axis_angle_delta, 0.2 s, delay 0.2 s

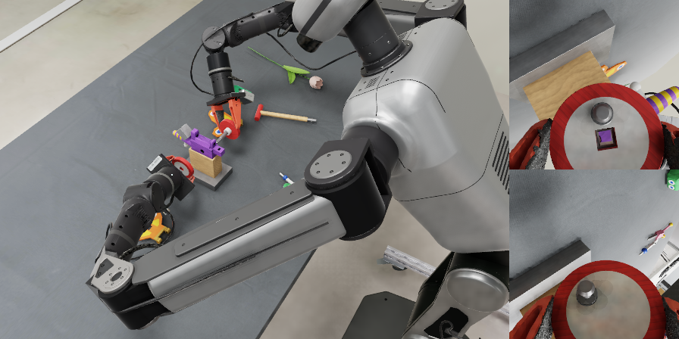R 428 -98 98, -52 53 -67, -77 3 63, 60. L 446 83 99, 28 -81 -51, 85 -4 53, 60. Camera -115 694 983, 34 -58 -74, -86 -50 0

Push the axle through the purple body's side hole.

right position: -0.1 0.2 -0.1; rotation: -0.19 0.98 0.11 0.2; gripper: 1.9
left position: 0.0 0.6 0.2; rotation: 0.52 -0.85 -0.13 0.2; gripper: 1.9
